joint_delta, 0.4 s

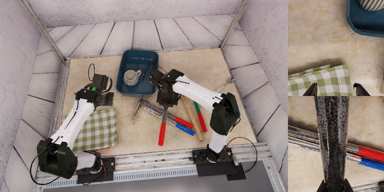R joints 41 105 91 -78 0 56, 254 -88 133, -2 -2 -100, -27 -96 2, 22. L joints -19 77 64 -51 -7 -10, 307 227 161, 44 -2 -90, -12 -99 -3, 56. Camera -127 45 960, 48 -2 -88, -8 -100 -2

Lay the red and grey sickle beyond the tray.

R476523540508504807478 L244334377646473673499
